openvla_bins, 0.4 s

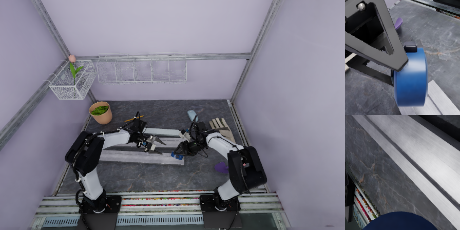R 32 216 817, -80 46 38, 55 33 76, 58. L -56 189 816, 92 39 1, -39 91 -11, 51. Camera 877, 0 -63 -77

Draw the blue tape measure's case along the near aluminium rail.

128 128 127 126 128 128 143 128 128 128 128 128 128 141
